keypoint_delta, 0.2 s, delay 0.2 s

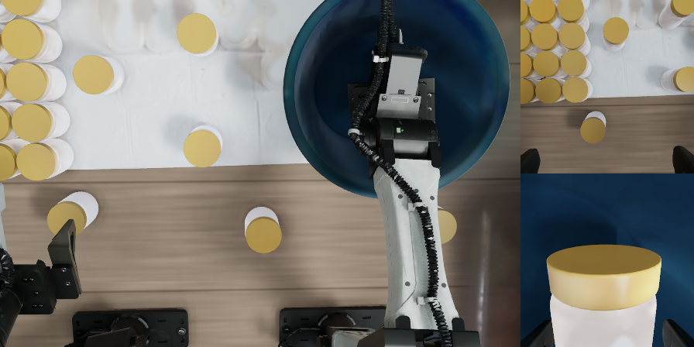R 239 814 -20, 33 92 20, 94 -35 7, 76. L -241 551 -162, 0 90 44, 100 1 -1, 94. Camera 855, 3 98 -18, 100 -3 0

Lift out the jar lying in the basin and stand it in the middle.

R499500501530488502467512498 L500500500481500500519500500
